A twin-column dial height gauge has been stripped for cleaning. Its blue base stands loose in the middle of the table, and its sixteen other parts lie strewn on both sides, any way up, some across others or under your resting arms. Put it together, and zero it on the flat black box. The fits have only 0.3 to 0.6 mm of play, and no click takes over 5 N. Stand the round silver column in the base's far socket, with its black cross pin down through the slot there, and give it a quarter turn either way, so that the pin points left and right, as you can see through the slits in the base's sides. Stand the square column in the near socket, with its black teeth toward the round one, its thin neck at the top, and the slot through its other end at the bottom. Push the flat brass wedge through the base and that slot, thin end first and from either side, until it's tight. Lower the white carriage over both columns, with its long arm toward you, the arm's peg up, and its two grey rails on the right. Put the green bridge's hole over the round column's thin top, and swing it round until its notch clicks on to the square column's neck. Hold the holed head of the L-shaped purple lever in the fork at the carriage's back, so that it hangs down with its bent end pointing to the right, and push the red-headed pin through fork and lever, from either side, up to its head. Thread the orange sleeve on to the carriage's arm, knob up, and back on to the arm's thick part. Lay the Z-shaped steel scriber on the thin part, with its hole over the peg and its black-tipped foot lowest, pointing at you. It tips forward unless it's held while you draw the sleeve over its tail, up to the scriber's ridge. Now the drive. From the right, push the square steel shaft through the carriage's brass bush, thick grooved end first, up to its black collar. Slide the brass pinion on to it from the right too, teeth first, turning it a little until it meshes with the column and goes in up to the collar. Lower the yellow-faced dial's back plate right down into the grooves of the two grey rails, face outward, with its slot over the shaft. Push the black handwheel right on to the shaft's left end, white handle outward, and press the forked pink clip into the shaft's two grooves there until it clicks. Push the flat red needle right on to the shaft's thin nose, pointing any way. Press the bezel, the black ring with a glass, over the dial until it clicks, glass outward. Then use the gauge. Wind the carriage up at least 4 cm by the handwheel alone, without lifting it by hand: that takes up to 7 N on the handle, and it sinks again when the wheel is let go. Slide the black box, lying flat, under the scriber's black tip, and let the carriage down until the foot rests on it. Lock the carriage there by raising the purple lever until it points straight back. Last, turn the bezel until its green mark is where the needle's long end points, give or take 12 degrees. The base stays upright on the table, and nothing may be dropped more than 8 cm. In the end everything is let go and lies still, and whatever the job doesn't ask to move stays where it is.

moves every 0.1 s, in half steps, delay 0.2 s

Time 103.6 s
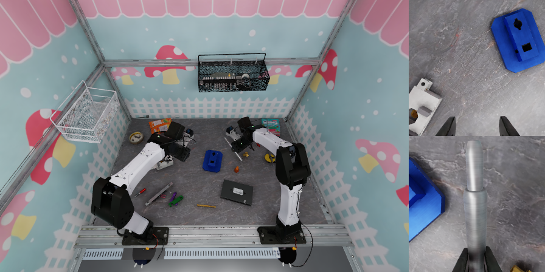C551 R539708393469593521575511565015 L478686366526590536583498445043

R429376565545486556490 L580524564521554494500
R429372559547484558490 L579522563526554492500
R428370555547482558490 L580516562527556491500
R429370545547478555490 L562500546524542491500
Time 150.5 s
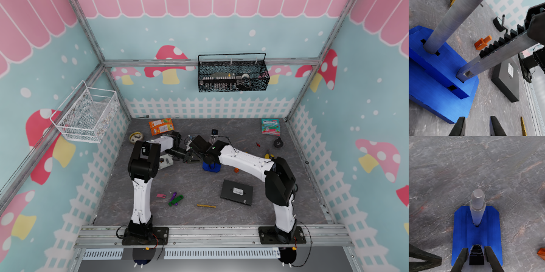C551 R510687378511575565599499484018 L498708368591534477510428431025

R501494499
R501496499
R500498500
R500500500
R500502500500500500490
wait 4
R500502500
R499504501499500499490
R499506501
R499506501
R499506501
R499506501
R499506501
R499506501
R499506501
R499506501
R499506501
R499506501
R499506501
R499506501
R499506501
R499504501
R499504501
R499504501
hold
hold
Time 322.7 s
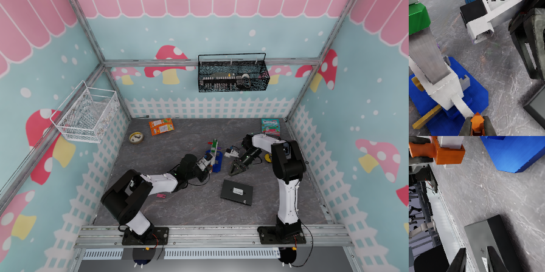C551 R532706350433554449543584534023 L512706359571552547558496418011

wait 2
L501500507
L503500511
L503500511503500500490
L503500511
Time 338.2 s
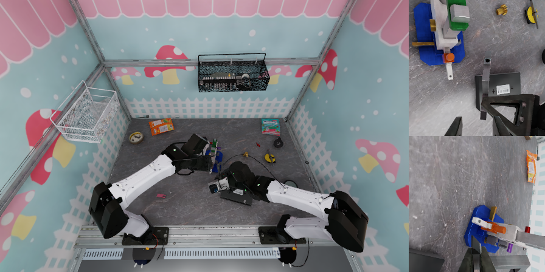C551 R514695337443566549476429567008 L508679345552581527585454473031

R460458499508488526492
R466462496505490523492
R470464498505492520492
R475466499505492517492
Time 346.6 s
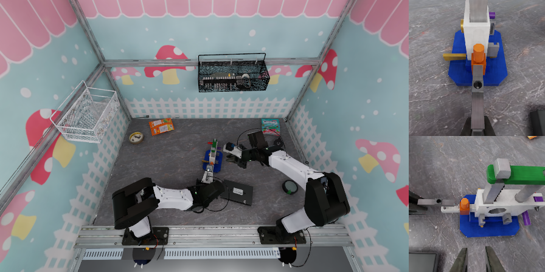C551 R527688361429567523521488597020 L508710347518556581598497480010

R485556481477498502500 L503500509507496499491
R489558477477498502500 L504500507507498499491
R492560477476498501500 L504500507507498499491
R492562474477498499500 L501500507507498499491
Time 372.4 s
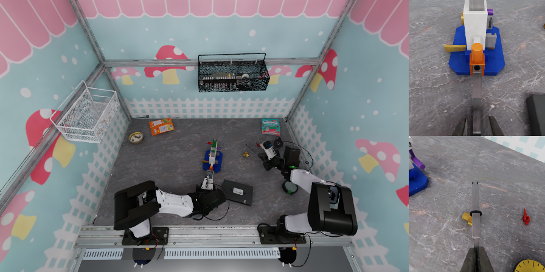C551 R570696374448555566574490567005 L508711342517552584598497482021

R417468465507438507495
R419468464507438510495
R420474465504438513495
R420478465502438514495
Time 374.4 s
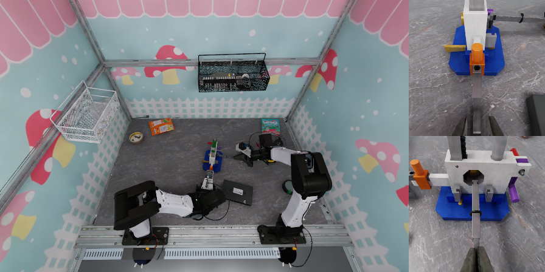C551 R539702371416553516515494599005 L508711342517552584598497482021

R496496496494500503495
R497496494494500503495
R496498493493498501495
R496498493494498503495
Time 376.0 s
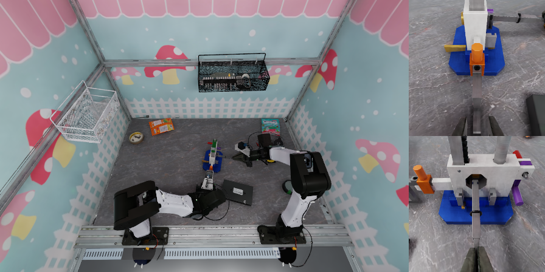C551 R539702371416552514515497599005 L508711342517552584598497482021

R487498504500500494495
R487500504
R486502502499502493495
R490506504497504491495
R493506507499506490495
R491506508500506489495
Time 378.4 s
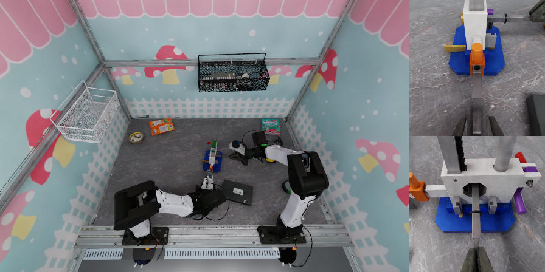C551 R533702372419558514516498599005 L508711342517552584598497482021

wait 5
R499496501501498501495
R496496501
R496496501
R494496503
R494496503
R496496504
R496496504
R496496504
R497496506
R497496506
R497498503
hold
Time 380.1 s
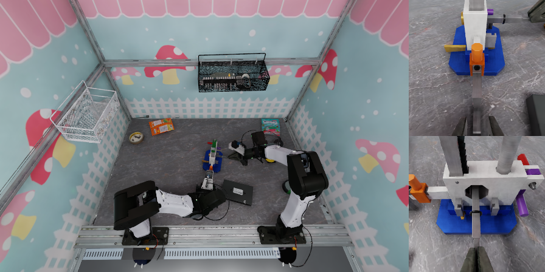C551 R532701372419557514515498599005 L508711342517552584598497482021

hold
R496500501501498501495
R494500503
R493500501
R491500503
R494500503
R494498503
R494498503
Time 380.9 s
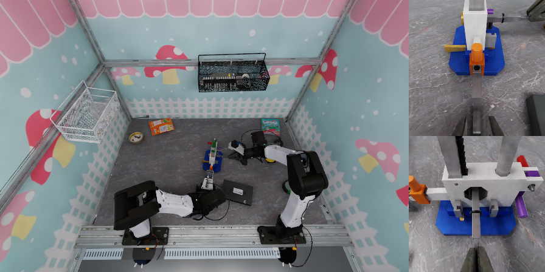C551 R532701372419557513515498599005 L508711342517552584598497482021

R496498501
R496498501
hold
hold
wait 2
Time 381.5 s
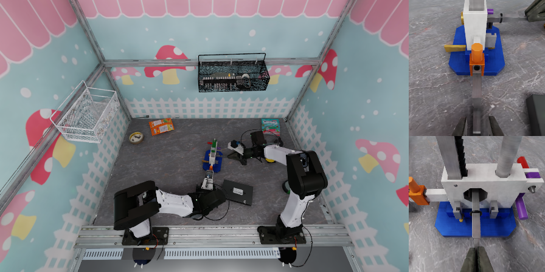C551 R531702372419557513515498599005 L508711342517552584598497482021

R490500501
R483500502500502503495
R473500503
R472500505
R470500503
R472500505
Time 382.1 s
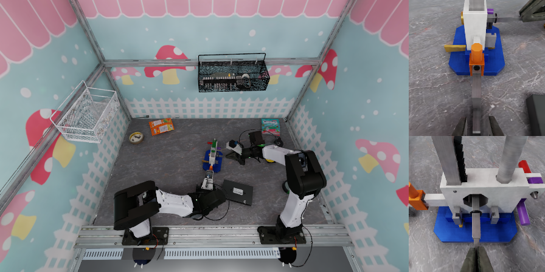C551 R528702373419557514515498599005 L508711342517552584598497482021

R472500505
R474500505
R477500505
R480498505
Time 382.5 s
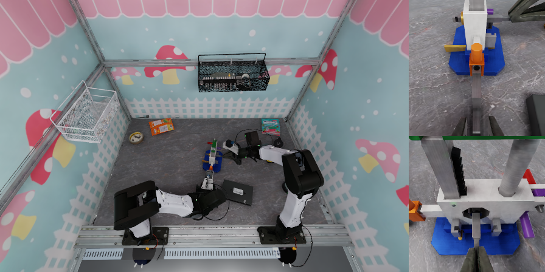C551 R524702373419556514515498599005 L508711342517552584598497482021

R482498504
R482498504
R484500504
R489500503
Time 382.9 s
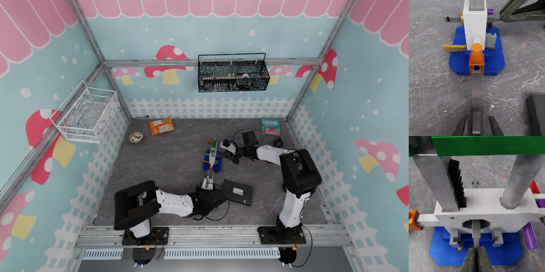C551 R521702374419556514515498599005 L508711342517552584598497482021

R494500503
R496500501
R496500501
hold
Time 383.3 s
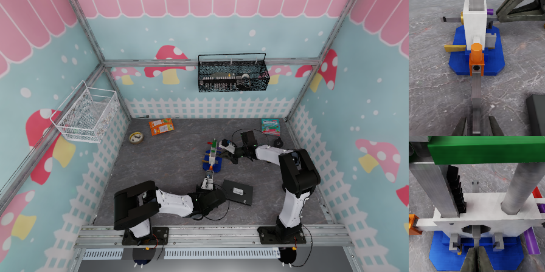C551 R520702374419556514516498599005 L508711342517552584598497482021

R496500501
R496500501
R496500501
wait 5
R497500503501498501514
R497500503501498501513
R527482502501500499511
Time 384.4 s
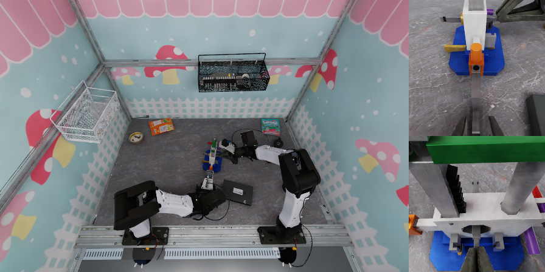C551 R520702374419556514516498599006 L508711342517552584598497482021

R569476498496506496500
R593458531500514492500
R596434563510520488500
R583430576513522482500
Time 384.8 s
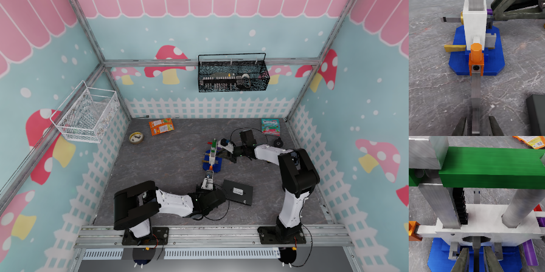C551 R521699376418555515515495599017 L508711342517552584598497482021

R576446569512522475500
R578474553504524469500
R584504548497526459500
R589526548491528450500
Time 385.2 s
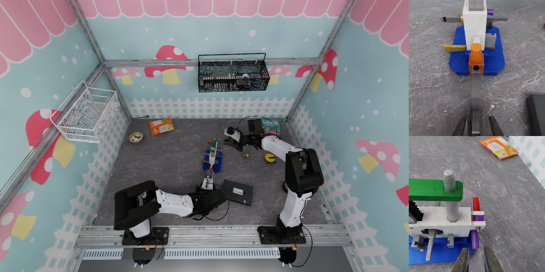C551 R527686390422555529522481596017 L508711342517552584598497482021

R585554535485526443507
R584580519478522436507
R584594498472518433508
R584596487471514431505
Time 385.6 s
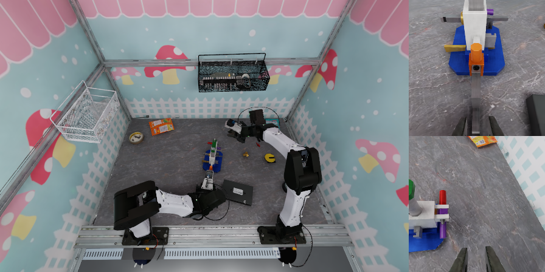C551 R533685400437567539526471592023 L508711342517552584598497482021

R577592471469508433507
R576588464469506433500
R576584455469502433506
R578580451468500431500
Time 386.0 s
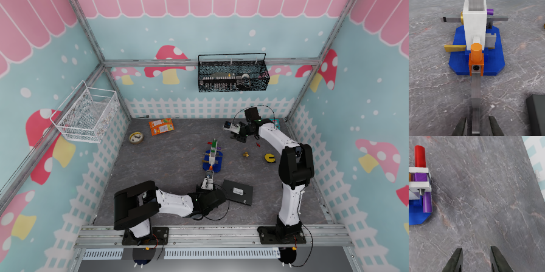C551 R537694402458583536522471593032 L508711342517552584598497482021

R576572447468496434505
R576566447468496437500
R574556447470496445500
R572546448472496453500
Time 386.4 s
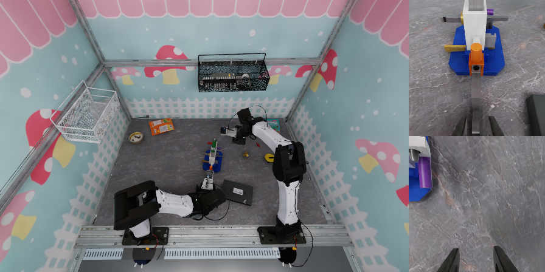C551 R540703399480594529512473596037 L508711342517552584598497482021

R568538452474496458500
R565532455476496460500
R562530455476496463500
R559530452476496463500
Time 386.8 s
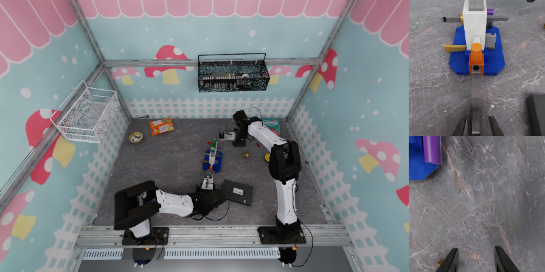C551 R544707397493597524505476597037 L508711342517552584598497482021

R559528452474496464500
R559526452476494463500
R558526453476494463500
R559524452476494463500
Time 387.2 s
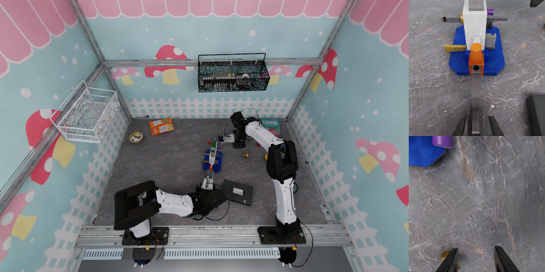C551 R545709395503598521500479598037 L508711342517552584598497482021

R559522452474494464500
R561520454473494462500
R562518452473492462500
R562518452473492462500
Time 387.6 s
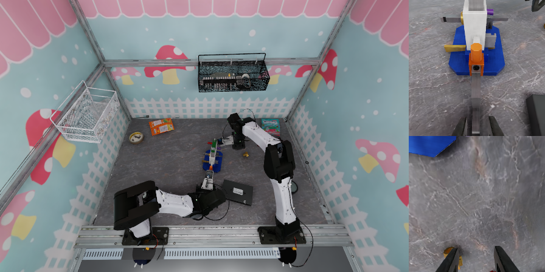C551 R546711393511598518494482598037 L508711342517552584598497482021

R562516449473492462500
R562514452474492461500
R562512452474492461500
R562510452474492461500
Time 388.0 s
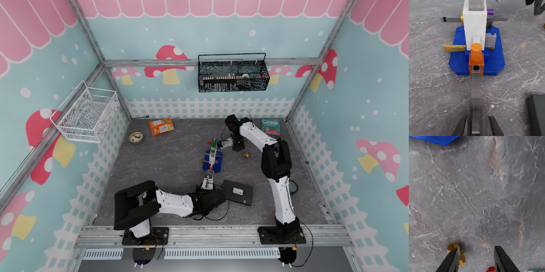C551 R548713391520597515488487598037 L508711342517552584598497482021

R559508455474494467500
R558506459477496472500
R555508459478498477500
R552508459478498480500
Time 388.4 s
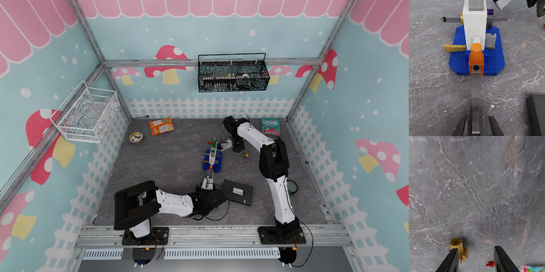C551 R549714390527595514485489598037 L508711342517552584598497482021

R552508459478498480500
R551508460478500480500
R548508460479500481500
R539510466481500485500
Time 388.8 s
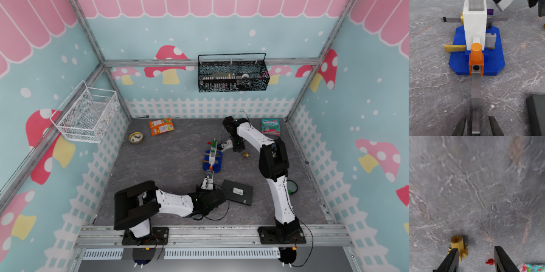C551 R550713390529595514483491598037 L508711342517552584598497482021

R528508471485500490500
R519504482489502494500
R512500489494502497500
R504500496
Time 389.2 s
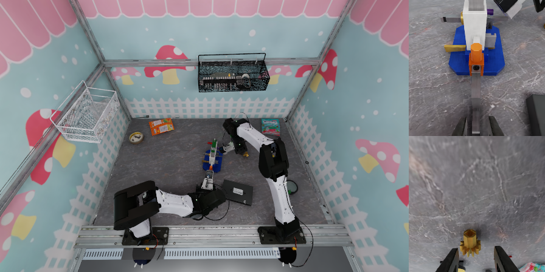C551 R554714386534594508482499598037 L508711342517552584598497482021

hold
hold
hold
hold
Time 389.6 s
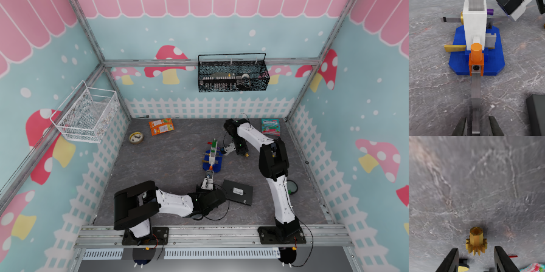C551 R555715385536593505482501598037 L508711342517552584598497482021

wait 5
R503510503
R508520503501502501500
R513526505
R513522507
R508516512
R503516511
R501514510
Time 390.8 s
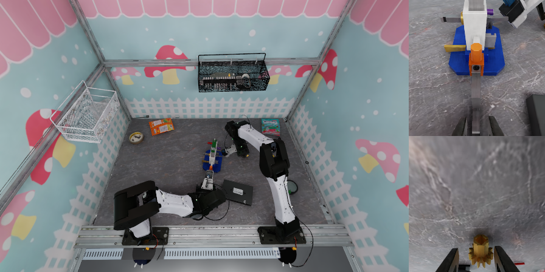C551 R558719384536593504484503599037 L508711342517552584598497482021

R501516510
R503514509
R503510509
R501506507
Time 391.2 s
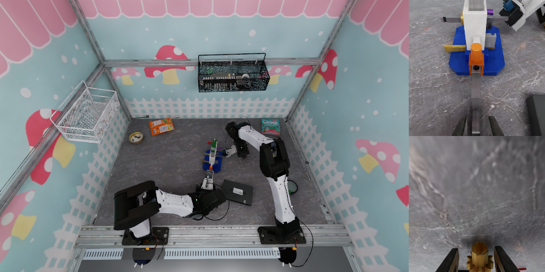C551 R558721385536593504484501599037 L508711342517552584598497482021

R500504506
R498502504
R500502503
hold
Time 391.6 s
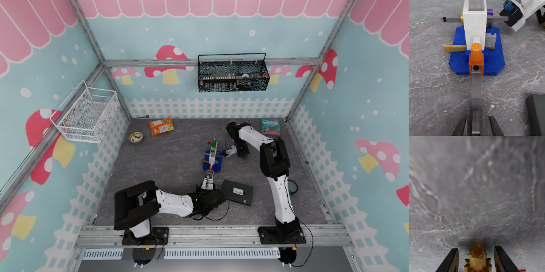C551 R558722385536593505484501599037 L508711342517552584598497482021

R501502501499500501468
R499500501499500501468
R499500501500500503484
R499500501500500500491
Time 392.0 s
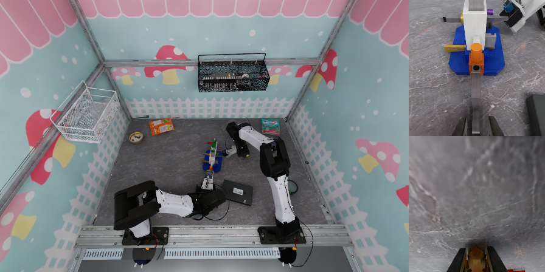C551 R559722385536593505483501599016 L508711342517552584598497482021

R499500501500500500491
R499500501500500500491
hold
hold
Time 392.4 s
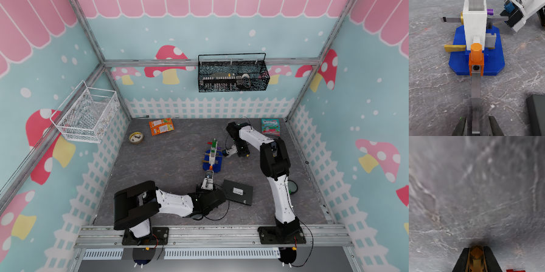C551 R559722385536593505483501599016 L508711342517552584598497482021

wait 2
R499474501
R500448500
R498436507507504510490
R498434510511508517490
R498440516518512527490
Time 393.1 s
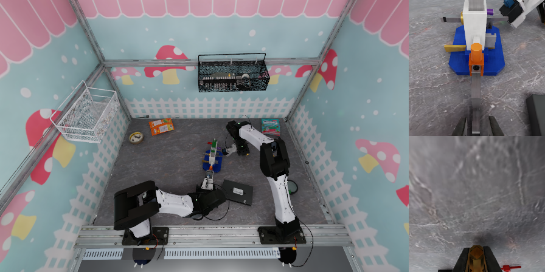C551 R558718387534594507483499599016 L508711342517552584598497482021

R495432530527514535490
R489424541536516541490
R483426546540516545490
R480430549540516548490
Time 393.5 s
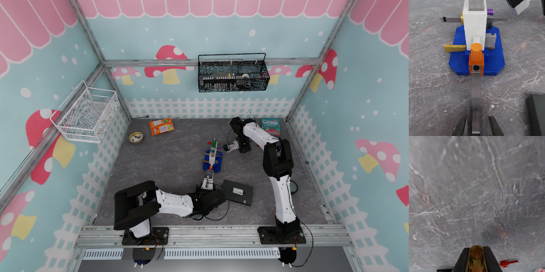C551 R558714390523597510490492599016 L508711342517552584598497482021

R479432550541516549490
R479426553542514551490
R479422553544514552490
R477416552545512554490
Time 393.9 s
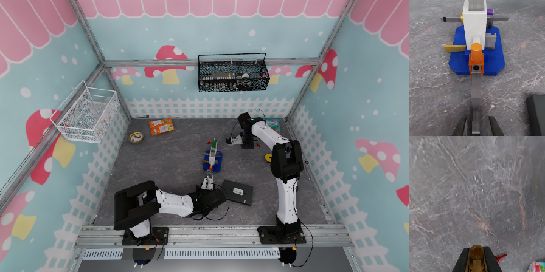C551 R558710395505598521500479598016 L508711342517552584598497482021

R477414549547512555490
R479414545545510556490
R479412542547508558490
R478414535545506559490
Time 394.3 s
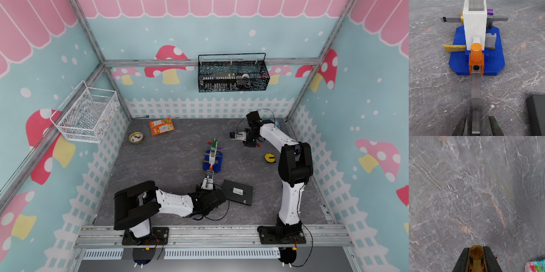C551 R558705399487593534513467594016 L508711342517552584598497482021

R479416528544506561490
R478422515539504562490
R480426508538502563490
R479436492534500565490
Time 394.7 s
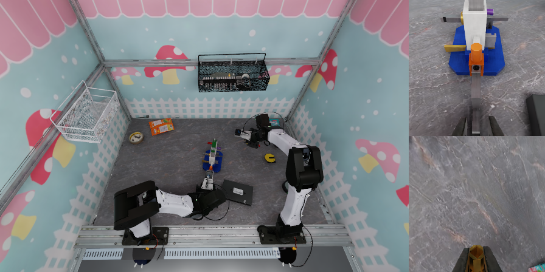C551 R558702400468583545527463589016 L508711342517552584598497482021

R478446480531498565490
R476456463524498563490
R473462454520496561490
R475454468520496550490
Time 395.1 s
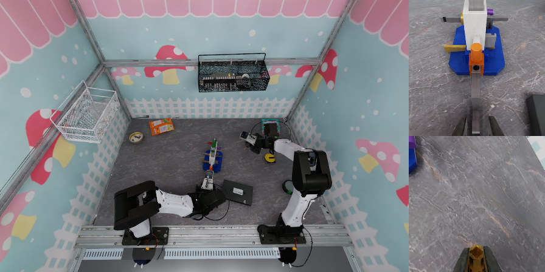C551 R558705394449571549540469586016 L508711342517552584598497482021

R477456467517494544490
R478460460516494543490
R480464456512494539490
R480470453509496536490
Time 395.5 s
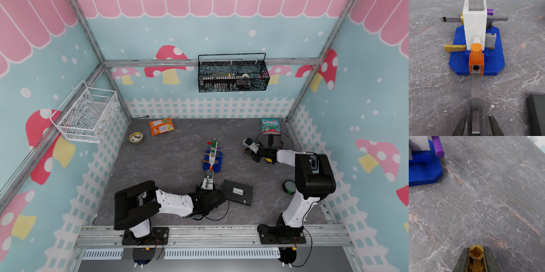C551 R557708386437562548546479586016 L508711342517552584598497482021

R481466463509496533490
R484464466511496529490
R488458481512496522490
R488456484514496517490
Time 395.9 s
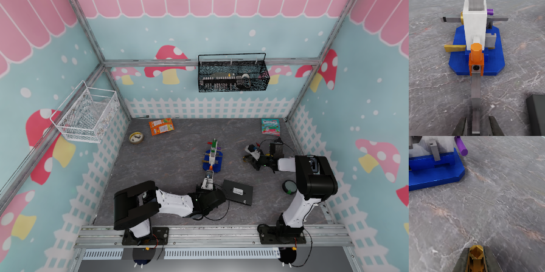C551 R556712376429554544549493587016 L508711342517552584598497482021

R489458486512496516490
R489462480509496516490
R491466484511496514490
R492464486511496514490
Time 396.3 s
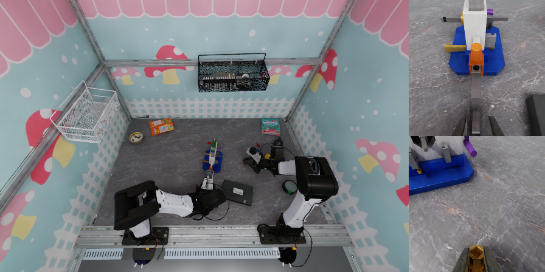C551 R555713373426551543549497587016 L508711342517552584598497482021

R492466486510496513490
R491470484510496513490
R492472483508498512490
R492472486510498510490
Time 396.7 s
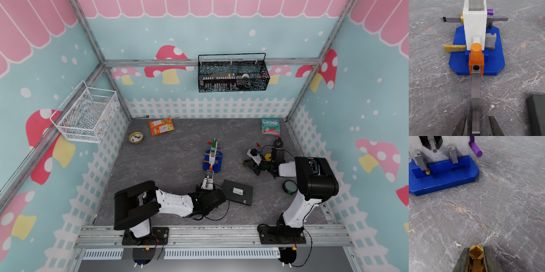C551 R555712371423548542548500588016 L508711342517552584598497482021

R495472491508498509490
R495472494508498506490
R496472496508498506490
R496472496508498506490
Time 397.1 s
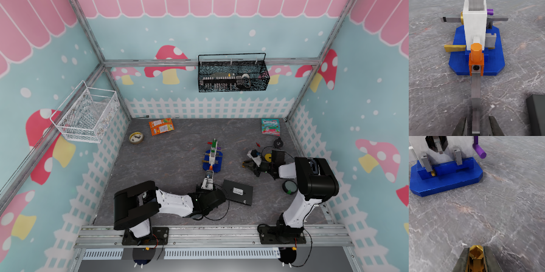C551 R555712370422547542548501588016 L508711342517552584598497482021

R496472496508498506490
R496472498510498505490
R497476503508498503490
R498484504507498502490
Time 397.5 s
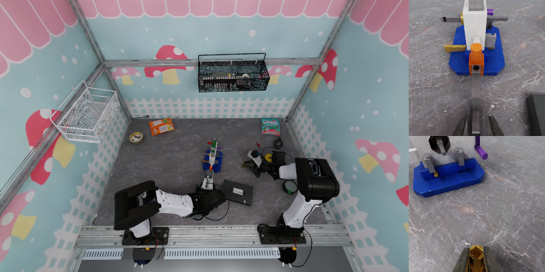C551 R555711369422545542548501588016 L508711342517552584598497482022

R499494501
hold
hold
hold
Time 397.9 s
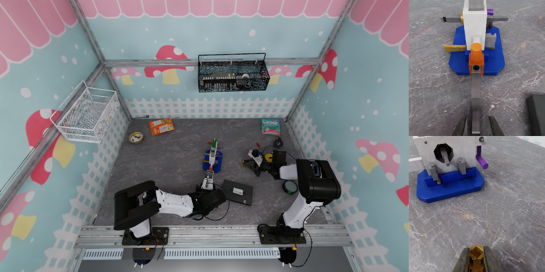C551 R554709369421543543547499588016 L508711342517552584598497482022

hold
R500508500
R499514499497502497490
R499520499
R499522499494502497490
R500526500494502497490
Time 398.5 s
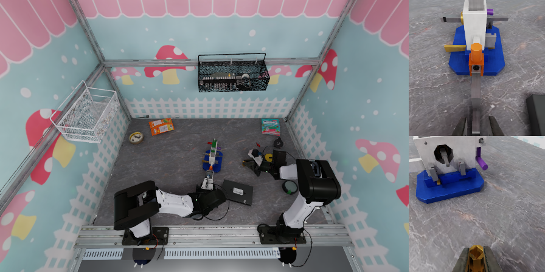C551 R554709369421543543547498588016 L508711342517552584598497482022

R501530501494502497490
R503530500494502497490
R503528500493502496490
R501524499494502497490
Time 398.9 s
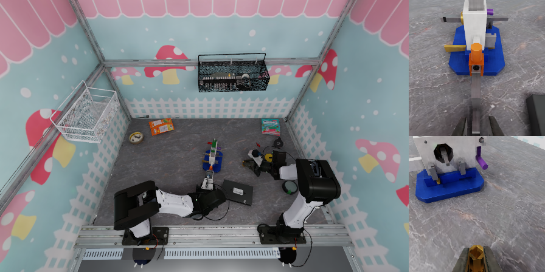C551 R554710369421543543547498588016 L508711342517552584598497482022

R501522499494502497490
R501522499494502497490
R500522497494502497490
R501520499494502497490
R503514500
